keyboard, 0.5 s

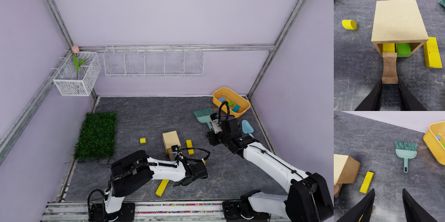R 234 740 463, -24 72 65, 94 0 35, 55. L 39 841 348, -19 71 68, 97 4 24, 29. Camera 878, 0 77 64, 100 0 0

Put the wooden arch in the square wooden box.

L> a7 r2 w29 l1 x11
